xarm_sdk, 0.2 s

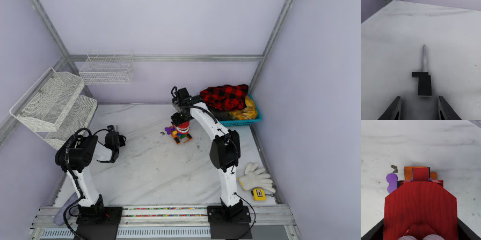R 448 -82 174, 33 20 -92, 52 -85 1, 80. L 436 336 13, 80 28 -53, 33 -94 -1, 47. Camera -105 -70 883, 62 -1 -79, -1 -100 1
right.set_servo_cartesian([447.7, -82.3, 174.2, 179.6, -22.8, 31.7])
right.set_gripper_position(744)
left.set_servo_cartesian([435.9, 336.2, 12.9, -178.6, -58.2, 17.9])
left.set_gripper_position(434)

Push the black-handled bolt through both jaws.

right.set_servo_cartesian([447.7, -82.3, 174.1, 179.6, -22.7, 31.8])
right.set_gripper_position(354)
left.set_servo_cartesian([446.8, 334.3, 12.8, -179.5, -59.6, 16.7])
left.set_gripper_position(443)
